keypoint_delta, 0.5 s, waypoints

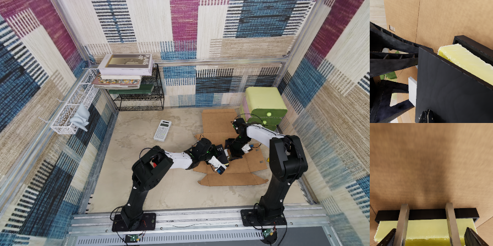R 232 839 435, -34 94 -8, 16 -3 -99, 71. L 180 821 432, 78 51 35, -47 86 -22, 0. Camera 883, -2 78 63, 100 3 0

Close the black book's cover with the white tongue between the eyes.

R514479504498497510500502501 L500500500500501499500501499
